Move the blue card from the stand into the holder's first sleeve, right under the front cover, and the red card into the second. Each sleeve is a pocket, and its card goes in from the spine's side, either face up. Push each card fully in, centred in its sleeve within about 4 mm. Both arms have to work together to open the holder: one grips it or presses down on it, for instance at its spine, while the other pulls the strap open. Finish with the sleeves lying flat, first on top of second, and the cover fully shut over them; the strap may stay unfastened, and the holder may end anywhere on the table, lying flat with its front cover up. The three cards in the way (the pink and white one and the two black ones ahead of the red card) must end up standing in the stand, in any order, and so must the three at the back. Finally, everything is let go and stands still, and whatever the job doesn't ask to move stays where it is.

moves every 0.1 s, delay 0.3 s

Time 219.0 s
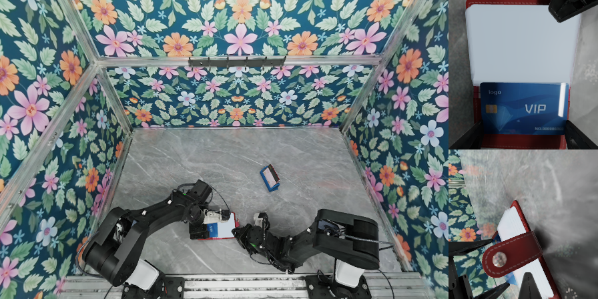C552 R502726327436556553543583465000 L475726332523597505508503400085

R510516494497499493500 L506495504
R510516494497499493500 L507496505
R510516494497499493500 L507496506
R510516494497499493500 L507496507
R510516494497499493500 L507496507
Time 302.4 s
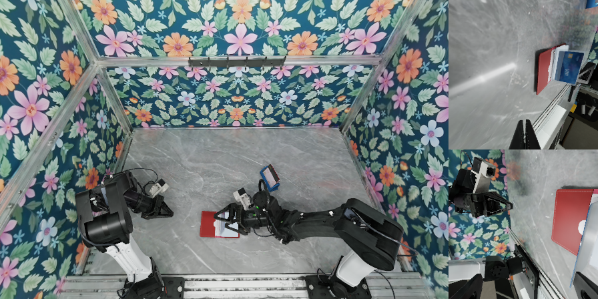C552 R487701327409541507541591499091 L444713338573568494568427494000

R478533500495502479500 L505494495498500496500
R483536500495503478500 L504496497498500497500
R492529499497502481500 L502498498
R497525498498502483500
R499523498498502485500
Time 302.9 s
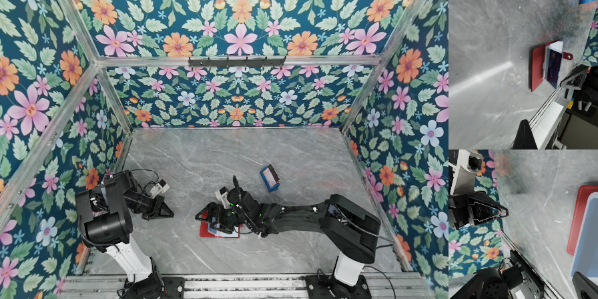C552 R473707328416555505555584497091 L445711337576565493565424494000

R497522498498501486500
R499519497498501488500
R501516497498501489500
R501514497499501490500
R500513498499500490500
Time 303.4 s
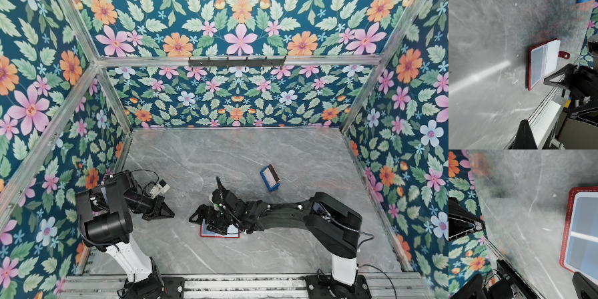C552 R469713328425566505566575495091 L445711337576564492564423495000

R500514497499500490500
R501515497498500490500
R502514496498500491500
R503511496499500492500
R504508496499501494500
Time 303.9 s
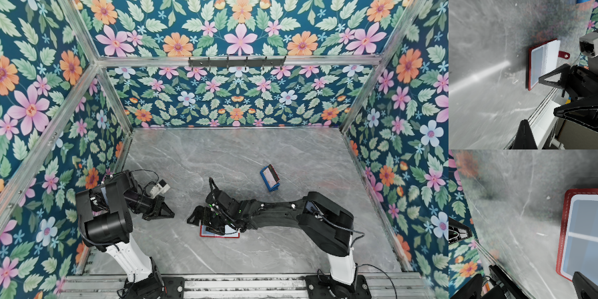C552 R468716329430571505571571495091 L445711337576564492564423495000

R504506496499501495500
R503505497499500496500
R503504497499500496500
R503504497499500496500
R502503498
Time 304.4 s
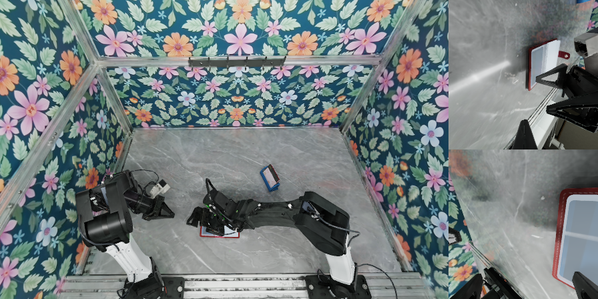C552 R468718328432573504573568495091 L445711337576564492564423495000

R501502499
R501502500
hold
hold
hold
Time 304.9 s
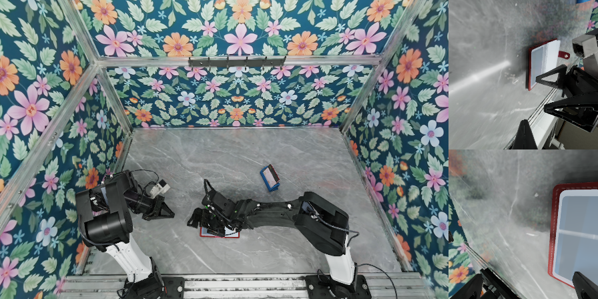C552 R469719328435576504576565494091 L445711337576564492564423495000

R500486500
R500472500
R508463504502500499460
R515455507504499499460
R538457515507497495460
R555463523510496491460
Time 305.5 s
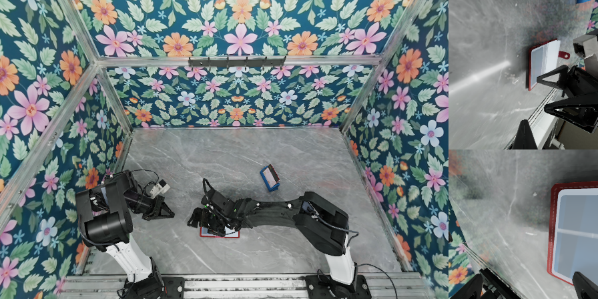C552 R469717328437577503577563494073 L445711337576564492564423495000

R570474531512496487463 L508496506503502500514
R578485530513494483482 L515493512507503499506
R581496524512493481500 L534484525514506497500
R581501521512492480500 L548476537521508495500
R581503521512491480500 L558470547527509493500
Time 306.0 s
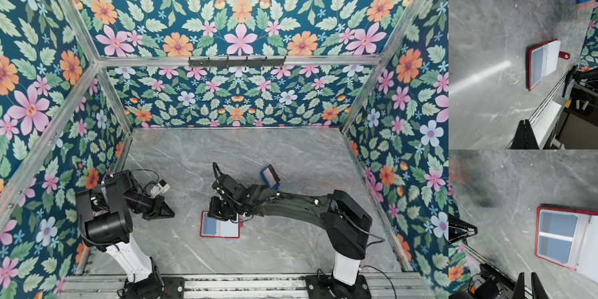C552 R485704337443582510582557503003 L447711338576565492564424492009

R580502522513491481500 L560468552530508491500
R579504523513491481500 L559472553530507490500
R578506523513491481500 L559475554530508490500
R577509523513490482500 L560478555531508489500
R576510523513490482500 L561481557531509489500
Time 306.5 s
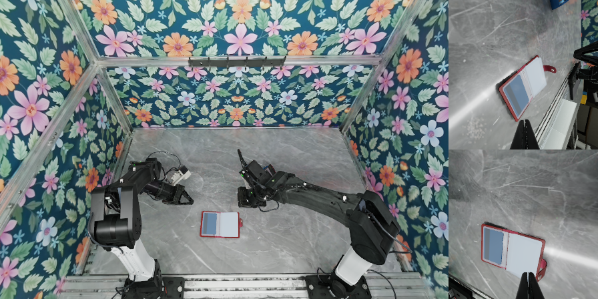C552 R515706349463591520592535516003 L467705351577564496558428463003

R575513524514490482500 L561488556531510489500
R572513526515490483500 L561490556531510490500
R552515526513491487500 L562491557533511489500
R532516526511492491500 L562491556533511489500
R510516525508494496500 L562495556534511489500
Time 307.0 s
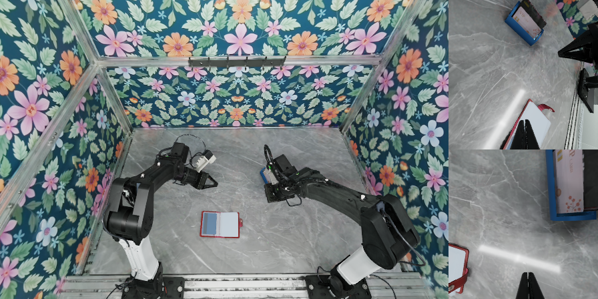C552 R544712358482594529596510526003 L491703369582557504545440433003

R500522523505496498500 L562497554534512490500
R498520519503498499500 L562500553535512490500
R498513518 L562503553536512490500
R498503517504501502500 L559505548534511491500
R498497516504501502500 L555507543531510492500
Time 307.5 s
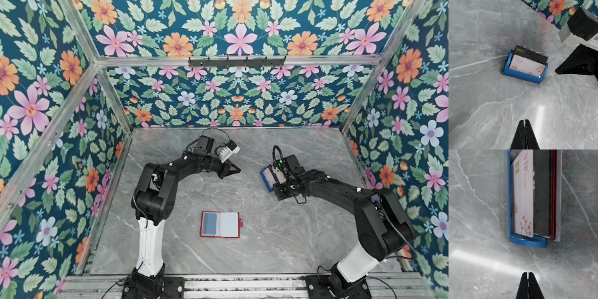C552 R551721366488593534594500534003 L514707388588547508528462412003

R499495513503501502500 L547503531524507494500
R500495509503501502500 L539500522517504496500
R502497506 L534498515512502497500
R502497504 L533498513509501498500
R502498504 L525500507507500498500
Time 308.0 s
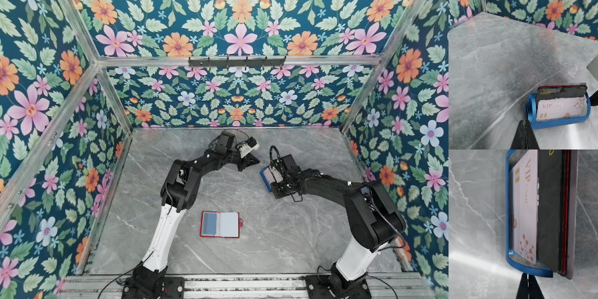C552 R550722370487593535594500535003 L535715402592539508515486402003

R502498503 L517502501504499499500
R502498503 L509501500
R501498501 L505499503503499499500
L503499503503499499500
L503499503503499498500
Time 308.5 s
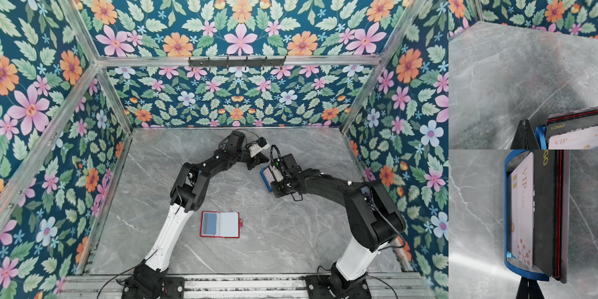C552 R550722371487592537594500534003 L543715403592537509513491401003

L503499503503499498500
L503499503503499498500
L503500502
L502501501
L502503499
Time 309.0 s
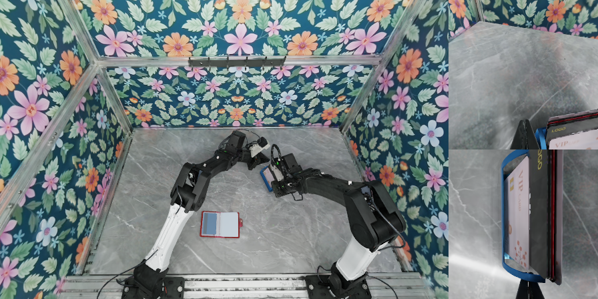C552 R550722371487592537594500533003 L544714404592537510514492401003

L501504498
L500504498
L499502499
hold
hold
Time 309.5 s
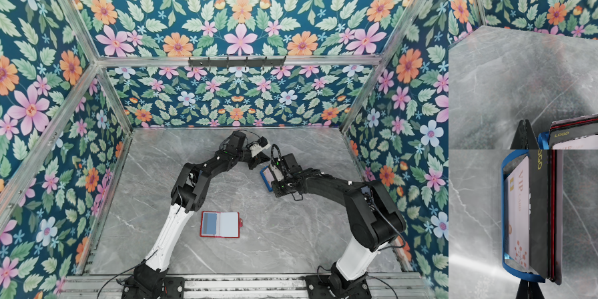C552 R550722371487592537594500533003 L544714404593536511514494401003

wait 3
R499501502
R498501505
R497500508
R496500510
R496500512
R496503513
R497505509
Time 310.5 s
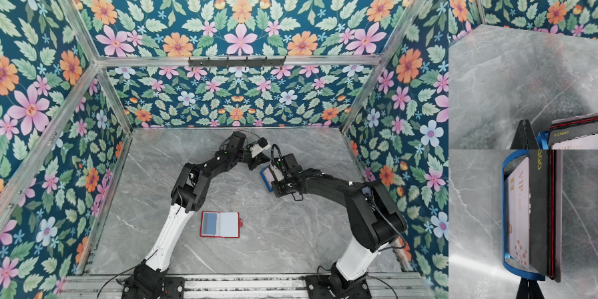C552 R550721372487592538594500533003 L544715404593536511514494401003

R498506506
R499505504
R499505504
R499505504
R499505504
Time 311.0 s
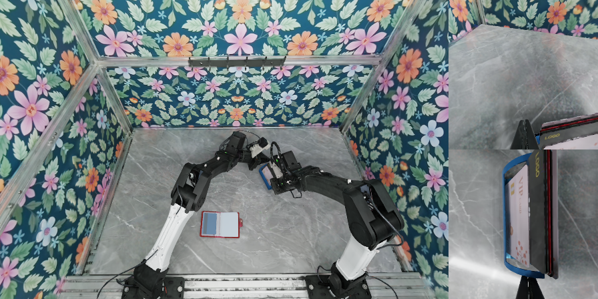C552 R549721374486591539594500533003 L544715404593536511514494401003

R499505503
R500503501
hold
hold
hold
R499500502
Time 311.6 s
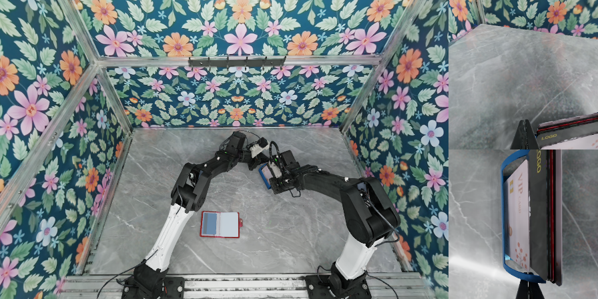C552 R549722375487592537594500533003 L544715404593536511514493401003

R498500504
R498500505
R498500505
R498500505
R498500506
R499500504
R500500502
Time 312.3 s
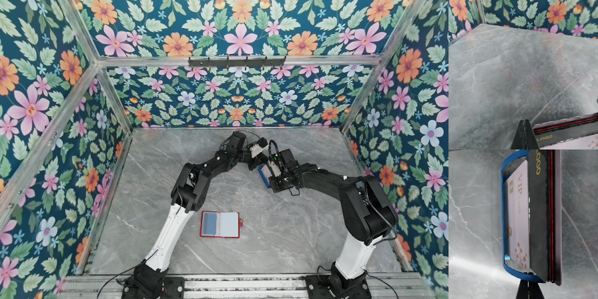C552 R548722376487592537594500533003 L544715404593536511514493401003

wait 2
R499500502
R498500504
R499500504
R499500503
R499499502
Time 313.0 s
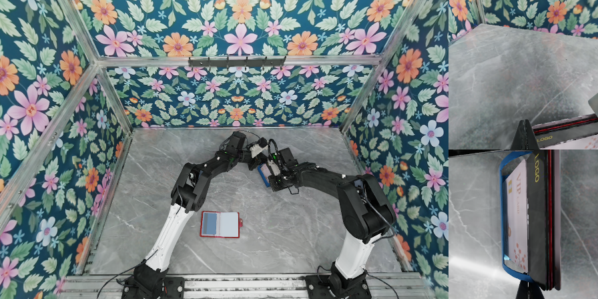C552 R548722377487592537594500533003 L544715404593536511514493401003

R499499502
R499499502
R499499502
R499499502
R499499502
R499499502
R499499502
R499499502
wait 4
R500499499 L501498501
R501499498 L500497502
R502499496 L499496505
R502499494 L498495507
R504500489 L496495512
R506500484 L495498515
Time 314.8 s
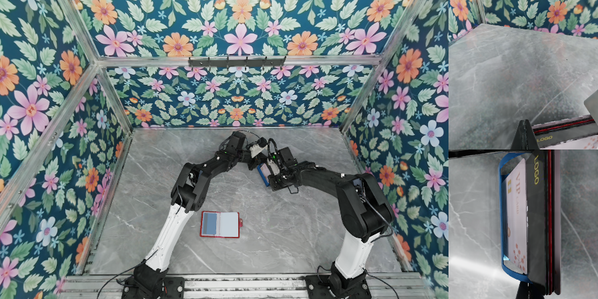C552 R548722378487592537594500533003 L544715404593536511515493401003

R507497482496500503525 L492503517
R507493485493499507525 L489512517
R507489490489499511514 L490518510497501502500
R507488492485498514500 L493519505498502501500
R503486493483497517500 L492523498498504498500
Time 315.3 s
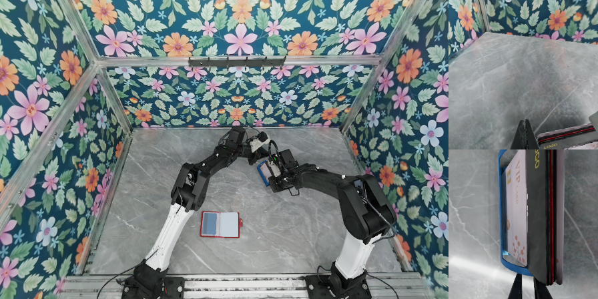C552 R549723376485592536594503533027 L543709409593534512514495401003

R500492490482495517500 L491526496499505495500
R498503482481495513500 L490527496500505495500
R497506478481495512500 L489527497500504494500
R497504479482495511500 L491523498500504494500
R498500483484496511500 L493520497501504494500
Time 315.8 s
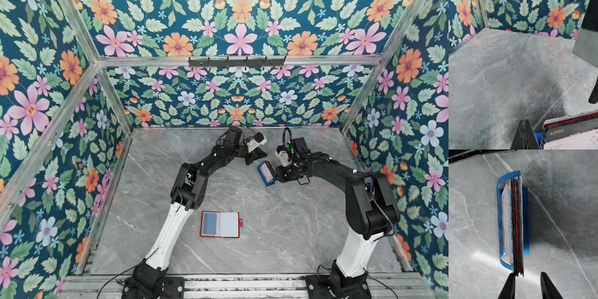C552 R552716381468591526592523532027 L540714408594533508511492401003

R499500484486497510500 L495518498500503495500
R498500485488497507500 L496517497500502496500
R498501487490498505500 L498515497
R498501490492498503500 L498514497
R498502490493499502500 L498512498
